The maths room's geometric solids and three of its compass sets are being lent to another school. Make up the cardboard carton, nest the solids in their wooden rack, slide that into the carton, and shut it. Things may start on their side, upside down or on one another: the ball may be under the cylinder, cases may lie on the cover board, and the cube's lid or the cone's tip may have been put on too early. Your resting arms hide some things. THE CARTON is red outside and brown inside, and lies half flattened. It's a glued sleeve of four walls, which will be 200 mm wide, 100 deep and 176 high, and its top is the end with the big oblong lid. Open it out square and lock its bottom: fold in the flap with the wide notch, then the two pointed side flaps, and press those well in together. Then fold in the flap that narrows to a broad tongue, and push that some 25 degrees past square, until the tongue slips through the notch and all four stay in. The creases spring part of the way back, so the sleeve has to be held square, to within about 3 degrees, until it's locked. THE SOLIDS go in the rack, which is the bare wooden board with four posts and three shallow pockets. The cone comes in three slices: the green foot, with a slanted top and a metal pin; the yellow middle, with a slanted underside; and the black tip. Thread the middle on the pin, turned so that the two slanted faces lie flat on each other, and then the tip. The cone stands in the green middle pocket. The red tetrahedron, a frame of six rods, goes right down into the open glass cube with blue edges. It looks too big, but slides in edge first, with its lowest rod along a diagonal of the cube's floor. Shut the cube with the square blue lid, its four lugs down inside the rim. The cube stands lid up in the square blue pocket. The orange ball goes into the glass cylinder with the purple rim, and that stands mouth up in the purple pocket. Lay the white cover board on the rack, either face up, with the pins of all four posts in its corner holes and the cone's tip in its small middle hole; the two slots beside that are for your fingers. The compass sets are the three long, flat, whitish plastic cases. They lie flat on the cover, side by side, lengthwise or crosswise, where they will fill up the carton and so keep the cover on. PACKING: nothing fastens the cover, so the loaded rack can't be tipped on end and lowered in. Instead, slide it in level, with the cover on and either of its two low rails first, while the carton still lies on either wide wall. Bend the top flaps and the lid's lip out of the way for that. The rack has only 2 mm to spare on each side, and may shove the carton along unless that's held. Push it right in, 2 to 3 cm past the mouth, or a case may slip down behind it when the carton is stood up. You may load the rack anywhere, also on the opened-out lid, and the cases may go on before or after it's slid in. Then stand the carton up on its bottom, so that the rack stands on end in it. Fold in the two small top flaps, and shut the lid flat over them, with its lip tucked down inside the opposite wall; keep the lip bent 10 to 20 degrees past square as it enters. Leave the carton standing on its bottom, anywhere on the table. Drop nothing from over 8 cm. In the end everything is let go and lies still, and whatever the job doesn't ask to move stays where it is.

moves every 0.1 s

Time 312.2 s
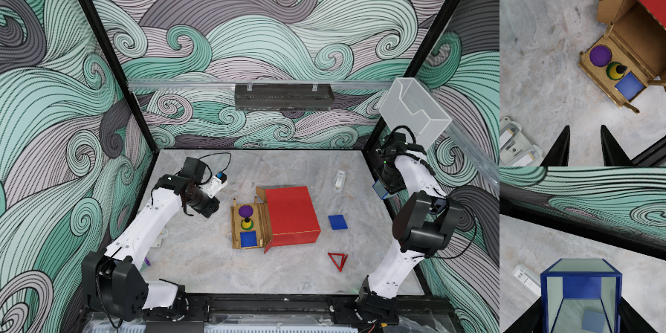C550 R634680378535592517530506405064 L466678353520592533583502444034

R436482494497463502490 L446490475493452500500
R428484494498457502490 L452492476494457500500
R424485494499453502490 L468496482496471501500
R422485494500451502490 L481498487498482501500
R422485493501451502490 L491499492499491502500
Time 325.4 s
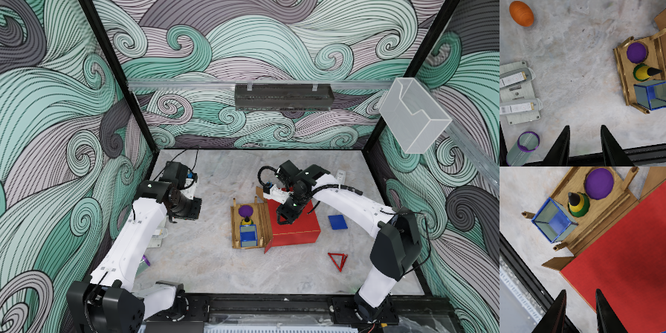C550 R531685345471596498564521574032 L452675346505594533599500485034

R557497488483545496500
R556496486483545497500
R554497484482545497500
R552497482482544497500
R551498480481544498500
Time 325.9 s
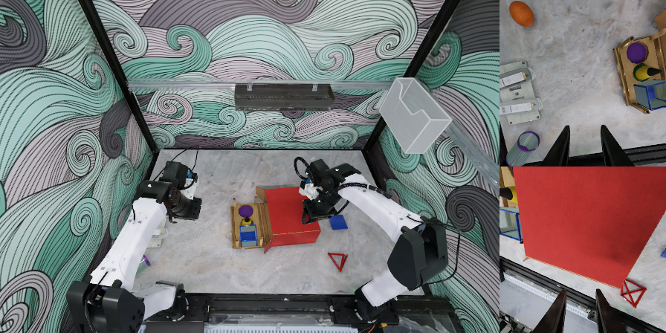C550 R554684343474596494594527521032 L452675346505594533599500485034

R550498478481544498500
R548498476481544499500
R546498474481543499500
R542498474481541499500
R538498475482538499500
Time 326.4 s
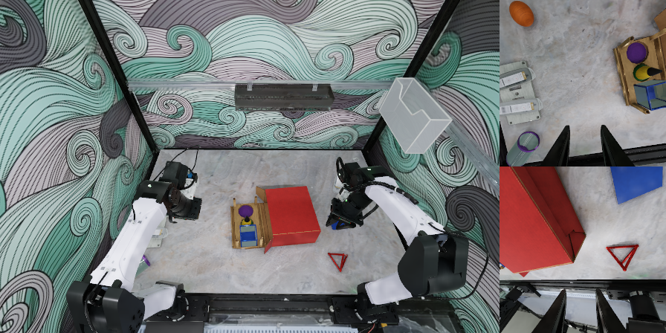C550 R574684337471595489589523461032 L452675346505594533599500485034

R531499477484532499500
R525500478486528500500
R527509477485530500500
R531519475484534500500
R532533475483535500500
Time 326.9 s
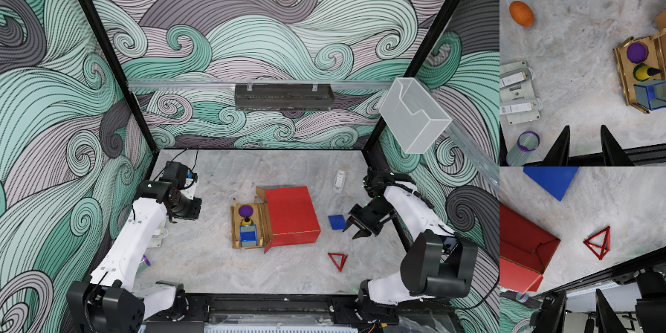C550 R588689331466593485564510424032 L452675346505594533599500485034

R529543479484534500500
R516544487490523500500
R506543493494514500500
R500528499499506499500
R499514502501503499500
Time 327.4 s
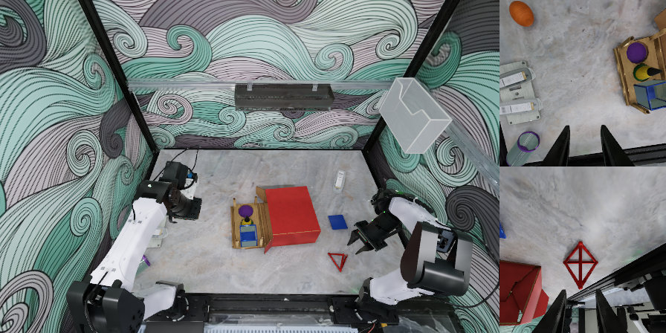C550 R594703325462591482542500409032 L452675346505594533599500485034

R499505503
R499502500
R498501497
R497501496
R497501496
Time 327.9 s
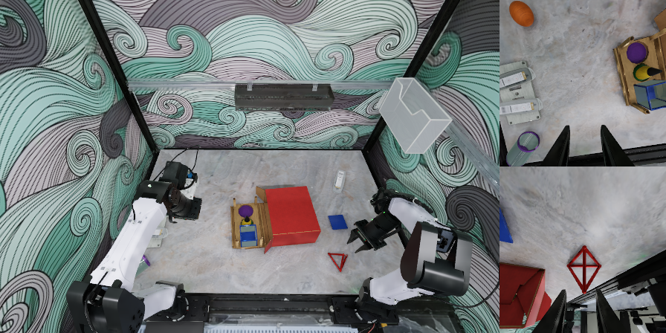C550 R594704326463591484541501409032 L452675346505594533599500485034

R498501496
R499500498
hold
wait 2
R497508497
R494517495
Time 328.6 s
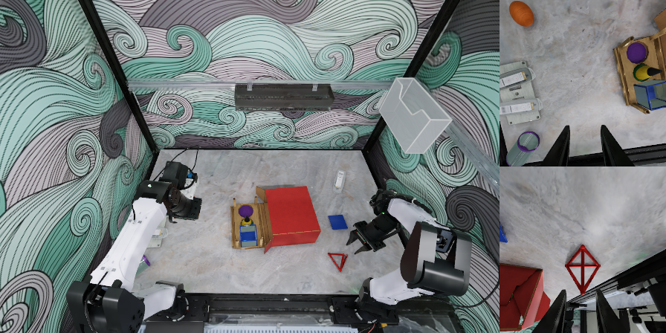C550 R593706325462591482541499409032 L452675346505594533599500485034

R492523495
R493524499
R495523504
R495524505
R497517505
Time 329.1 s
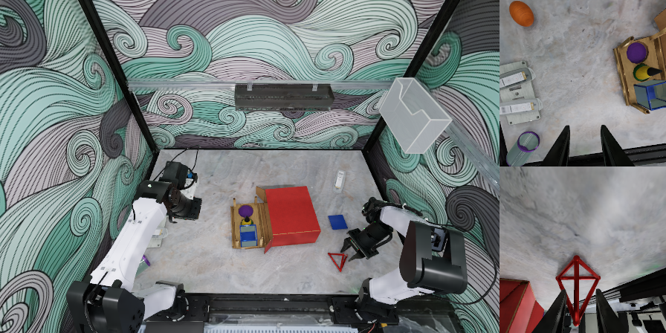C550 R590714322462591481542499409032 L452675346505594533599500485034

R499510506
R501505506
R501503504
R501503503
R501502502
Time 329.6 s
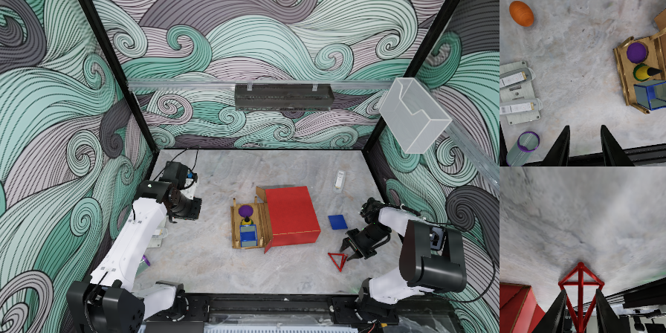C550 R590715323462591483541500409032 L452675346505594533599500485034

R500502501
hold
hold
hold
hold
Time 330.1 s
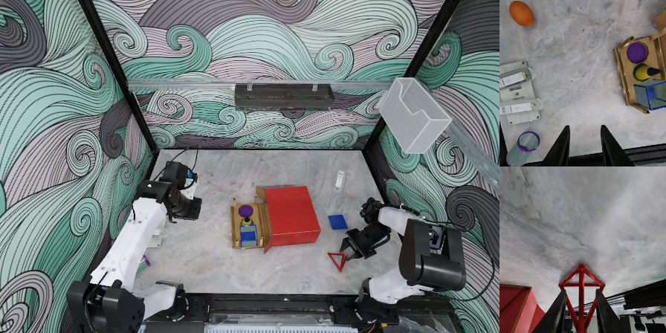C550 R590716323462591483541500409032 L452675346505594533599500485034

R500500500499499500468
R500500500499499500468
R500499500500500500487
R501499500500499500495
R501499500500499500495
R501499500500499500495
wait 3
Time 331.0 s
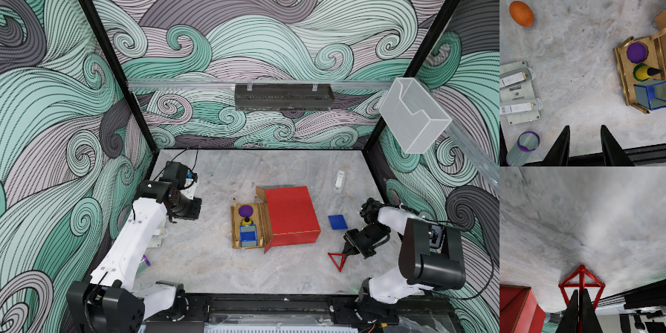C550 R589716323462591483541500409005 L452675346505594533599500485034

hold
hold
hold
R501487503507500498495
R502474507514501497495
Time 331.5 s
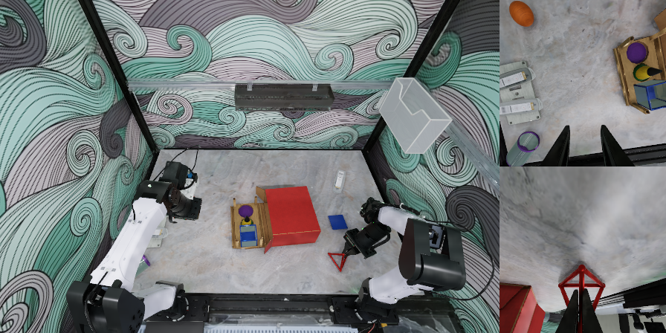C550 R590715324462591485542502409005 L452675346505594533599500485034

R502460510521500495495
R501454510524499494495
R492442509518493495495
R484431509512488495495
R475424511510481495495
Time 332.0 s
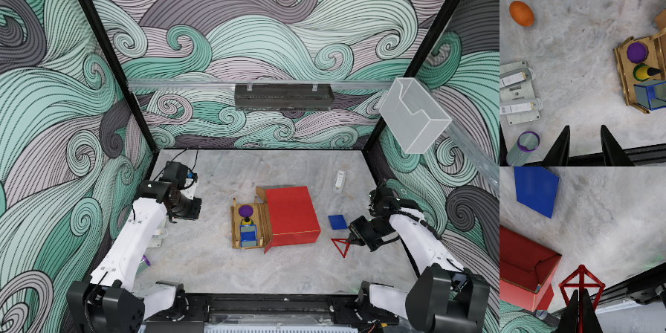C550 R587691330469595507551523417005 L452675346505594533599500485034

R471424508509479494495
R466444505509476492495
R464463505509474491495
R467486507508475491495
R471496512510478492495
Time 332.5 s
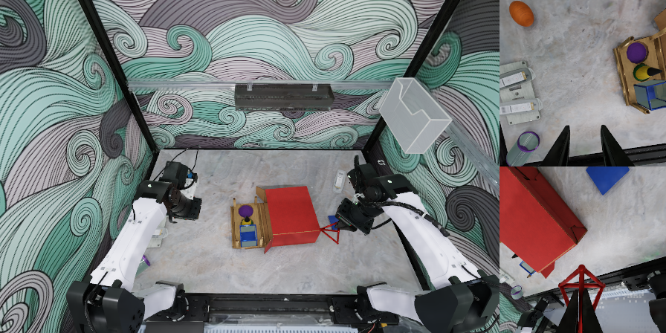C550 R572672332473596508577526442005 L452675346505594533599500485034

R463498519515474493495
R452496526521469493495
R440494532525464495495
R435493535528462496495
R430492535529462498495
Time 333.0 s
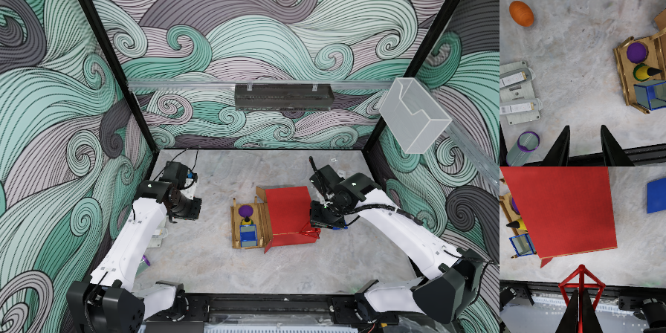C550 R551674335479597512597522491005 L452675346505594533599500485034

R426491533530461499495
R421490530531461501495
R418489528531461502495
R414495524531461504495
R412501522531461505495
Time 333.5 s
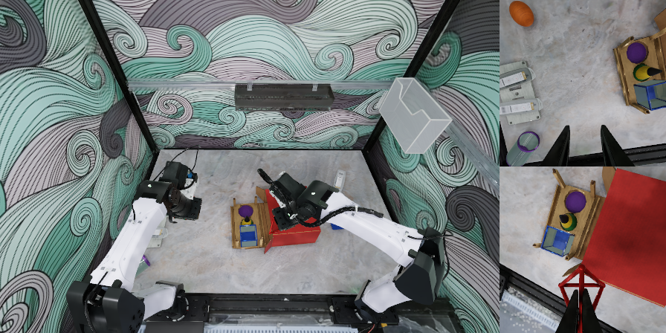C550 R522676339472593524587514547005 L452675346505594533599500485034

R420514518528466507495
R429522516526471508495
R446523515521479508495
R457520514516485507495
R468515514511492506495
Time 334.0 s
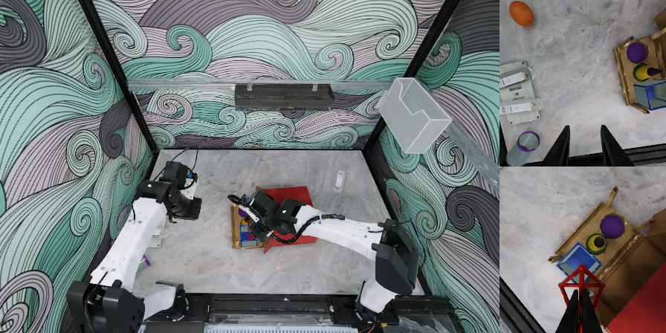C550 R504689340463588529566503575005 L452675346505594533599500485034

R477516513507496504495
R484510510505498504495
R488505508505499504495
R490498507505500505495
R490495507505500506495
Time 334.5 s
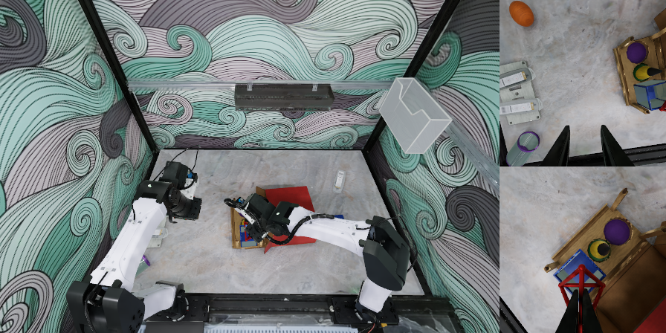C550 R501693341464588530564501577005 L452675346505594533599500485034

R490495506504500505495
R491495506504500505495
R491495505504500505495
R492496504503500504495
R494496503502500503495
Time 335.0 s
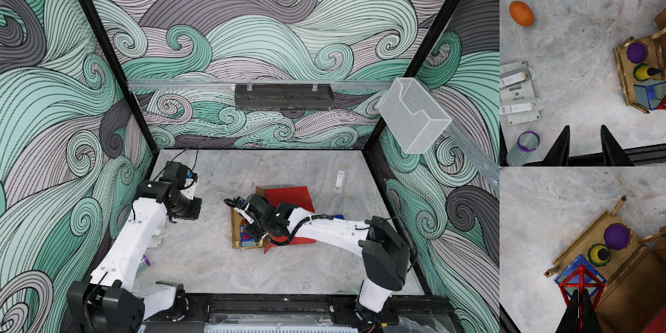C550 R499693342461586532564500577005 L452675346505594533599500485034

R496496502
R498497501
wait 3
R500500499
R499502499499501501495
R499503499
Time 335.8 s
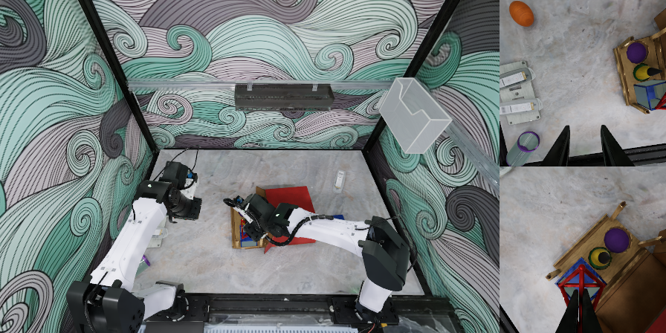C550 R498693342460585533564501577005 L452675346505594533599500485034

R500505500498501500495
R500507499
R501508499
R501509499498501498495
R501510499498501498495
R501510499498501498495
R501508499
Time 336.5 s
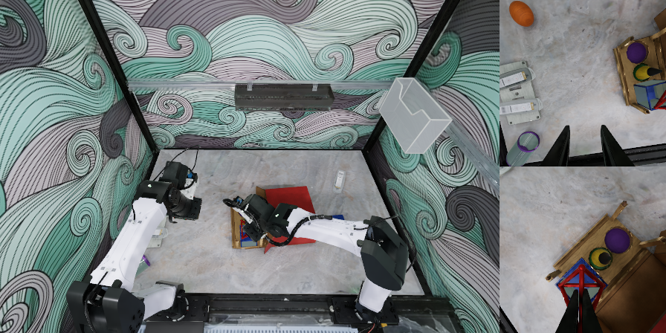C550 R498693342460585533564501577005 L452675346505594533599500485034

R501507499
R501506499
R501506500
R501504500
R501502500
